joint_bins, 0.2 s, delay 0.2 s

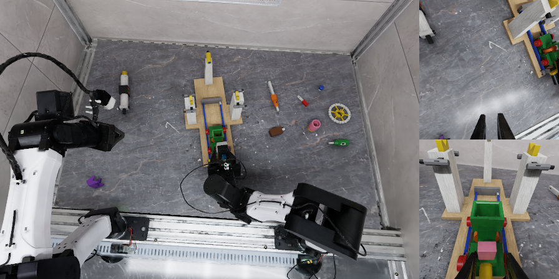R joints 69 104 32 40 55 24, 263 -15 72, 94 15 -31, 17 -98 5, 34. L joints 12 66 63 -68 25 18, 250 286 197, 38 -35 -86, -23 -93 28, 13. Camera 23 20 829, 34 1 -94, 6 -100 1

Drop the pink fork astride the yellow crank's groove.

128 127 129 123 128 130 94 128 128 128 128 128 128 33
